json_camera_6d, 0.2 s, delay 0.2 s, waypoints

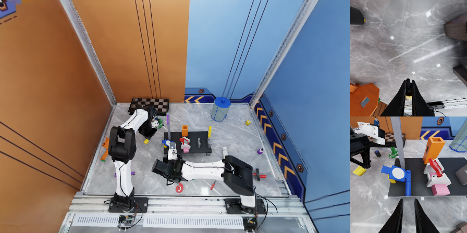R -13 220 850, -1 -31 95, 100 -2 0, 21. L -175 139 954, -6 70 71, 87 38 -31, 12. Camera 897, -1 -64 -77
{"right": {"position": [-0.013, 0.220, 0.850], "rotation": [-0.017, -0.951, -0.309, 1.000, -0.019, 0.003], "gripper": 0.021}, "left": {"position": [-0.175, 0.139, 0.954], "rotation": [0.485, -0.606, 0.630, 0.873, 0.381, -0.305], "gripper": 0.012}}

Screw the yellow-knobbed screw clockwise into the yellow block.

{"right": {"position": [-0.013, 0.220, 0.850], "rotation": [-0.021, -0.953, -0.304, 1.000, -0.027, 0.013], "gripper": 0.021}, "left": {"position": [-0.181, 0.185, 0.979], "rotation": [0.498, -0.491, 0.715, 0.860, 0.387, -0.333], "gripper": 0.000}}
